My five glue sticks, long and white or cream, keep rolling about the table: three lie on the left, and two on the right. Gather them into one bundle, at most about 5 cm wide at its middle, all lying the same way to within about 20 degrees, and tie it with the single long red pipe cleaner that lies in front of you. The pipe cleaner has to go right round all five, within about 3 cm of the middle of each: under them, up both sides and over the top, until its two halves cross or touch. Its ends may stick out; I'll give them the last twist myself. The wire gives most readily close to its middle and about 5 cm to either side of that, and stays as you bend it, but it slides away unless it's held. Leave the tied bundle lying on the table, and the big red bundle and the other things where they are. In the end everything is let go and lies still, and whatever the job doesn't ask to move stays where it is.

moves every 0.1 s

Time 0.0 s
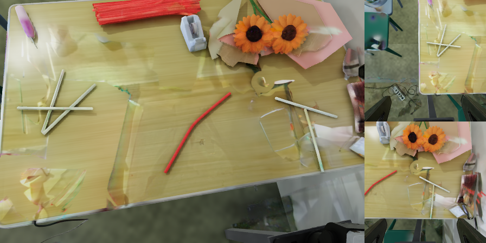C568 R589582310491587548599502515092 L413582277495588547599498515092

R501515505497492497491 L502513510498491497493
R501530510494484494491 L503525519495482494493
R501550518489471490482 L504544532491469490484
R501562523486462488486 L503556538488458488488
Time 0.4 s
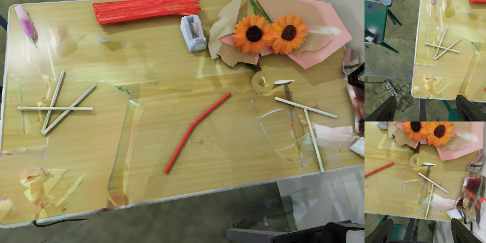C568 R589593314490592538595498530073 L416590285494591542595492530077

R502569525485455487479 L502562541487451487483
R502570525486452487485 L501562541487447487488
R503570524486451487478 L501561541488445488482
R503570524486450486485 L503558543489445489487
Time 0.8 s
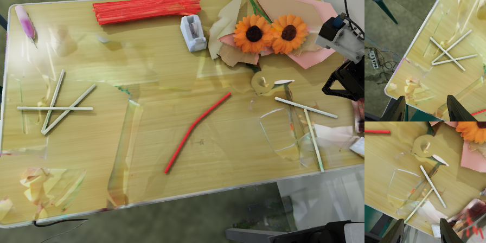C568 R589618322490598515572497569044 L419614297493598518569491572053

R505569522486451486480 L503552548492445490482
R504569521486452486487 L504549550493445490488
R504555513492466490494 L505550547493448490484
R503542508497479494500 L508552543492450489489
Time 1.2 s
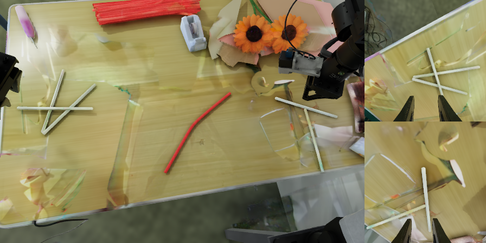C568 R590641328499600499540502592028 L421633313497600504522497597030

R503520502500490497500 L508545528495465492495
R501510500499494499500 L507537515499479496500
R500505500499496499500 L505518507501490498500
R500504500499497500500 L504509500500495499500
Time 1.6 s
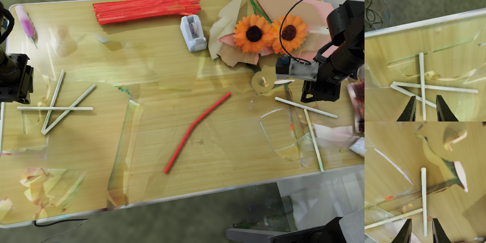C568 R590644328500600499535501594028 L422643318502600501500499600028

R499504500 L504506499
R499504500 L503505499
R499504500 L503504499
R499502501 L503504499
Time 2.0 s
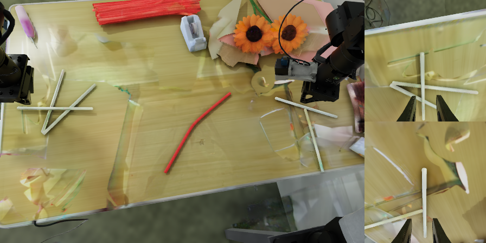C568 R590644328500600498533502594028 L422644318502600501498499600028

L503504499
L502502500
hold
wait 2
R502509501 L499511498
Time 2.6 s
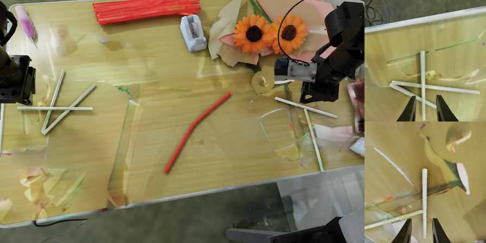C568 R590645328500600499533501594028 L423645318502600501498499600028

R504518501500499500500 L499521496
R504523498 L499524493
R504523496 L499519494
R503520497 L499516497
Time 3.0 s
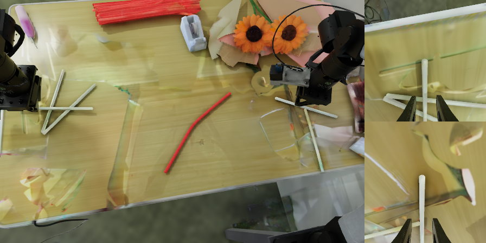C568 R590652329500600499531501595028 L423653317502600501498500600028

R503519498 L499517498
R503513497 L499511498
R503507497 L499507498
R503502498 L499504499
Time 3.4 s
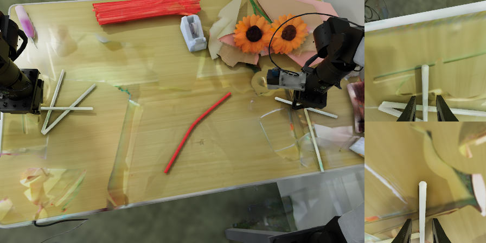C568 R590656328500600498531502595028 L423655317502600501498499600028

R503500499 L499503499
R503500498 L499503499
R503500498 L499503499
R503500499 L499502499
R502499500 L499502499
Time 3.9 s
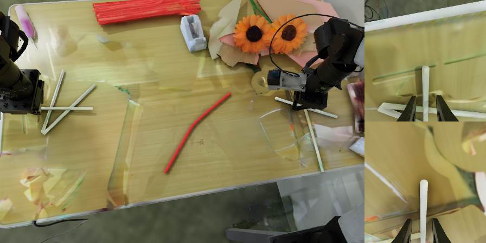C568 R591656328500600498531502595028 L423656317502600500498500600028

R501499501501500500472 L499501499500500500472
R500499500501500500472 L499500500500500500472
R500499500500500500493 L499500500500500500493
hold
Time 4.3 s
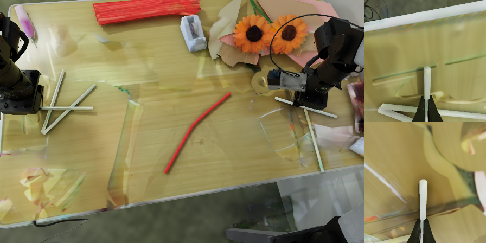C568 R591656328500600498531502595005 L423656317502600500498500600005

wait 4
R500489500 L500490500
R500480500 L500481500
R500471503 L500472503
R500463511505500500496 L499464508503500501496
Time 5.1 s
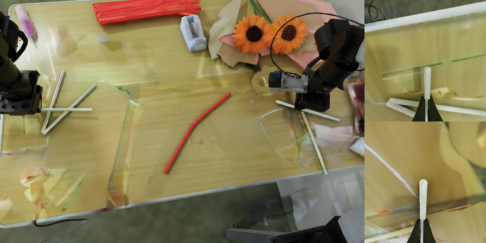C568 R591654325500600492531507595005 L424654315503600497498503600005

R500467514507500500496 L499469510505500501496
R500476513508500499496 L498478509505500501496
R500484510506500500496 L498483506504500501496
R500487508505500500496 L499484506504500501496
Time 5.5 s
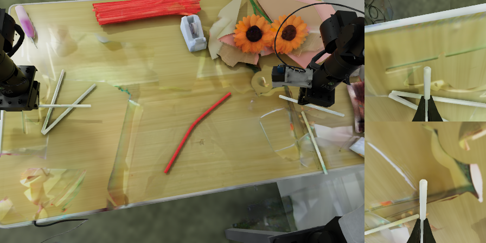C568 R591650326500600495531505595005 L423651316503600497498503600005

R500487508505500500496 L499484507504500501496
R500487508504500500496 L498484507504500501496
R500489508504500500496 L498486506504500501496
R500492506 L499490503503500501496
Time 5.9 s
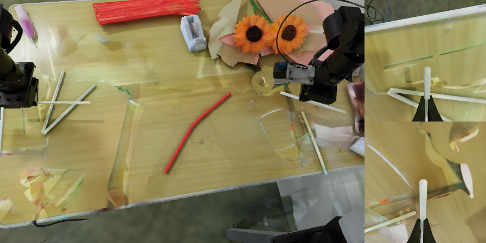C568 R591647328500600498531502595005 L423649317502600499498501600005

R500496502 L499491501
R500498501 L499492501
L499494501
L499498500
